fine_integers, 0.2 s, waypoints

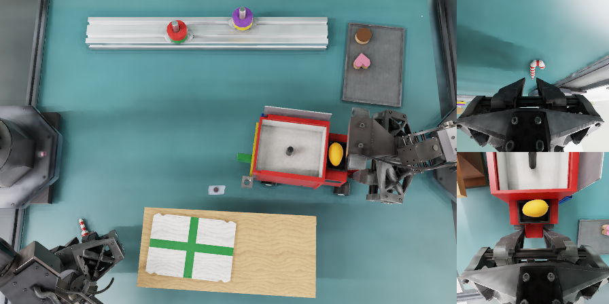R -16 -209 49, 5 40 -91, 99 -13 0, 40. L -159 285 35, 44 21 -87, -40 92 2, 26. Camera -167 -9 796, 23 4 -97, 1 -100 -4
-1591,-20897,4870,-21278,-18698,-4494,3991,-15891,28550,3509,-5382,25894,1634,2622

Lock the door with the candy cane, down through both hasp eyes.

-1594,-20920,4871,-21296,-18700,-4478,2414,-15927,28795,3501,-5252,25751,1573,2670
